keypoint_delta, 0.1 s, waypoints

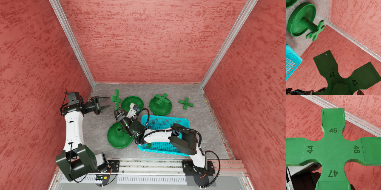R -160 601 387, -60 -28 75, 18 87 46, 32. L -216 587 422, 78 29 56, -9 -82 56, 49. Camera 878, 0 77 63, 100 0 0

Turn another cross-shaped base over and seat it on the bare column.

R512494483464588493461529465 L445496473486534510471539500
